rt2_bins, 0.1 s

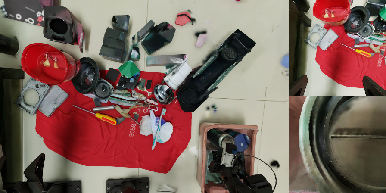R 180 -537 49, 45 1 -89, -1 -100 -2, 0. L 280 102 296, 46 0 -89, 0 -100 0, 92. Camera 464 -167 693, -7 -9 -99, 1 -100 9

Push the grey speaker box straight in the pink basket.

0 127 129 129 128 127 128 255 128 128 128 128 128 128 0
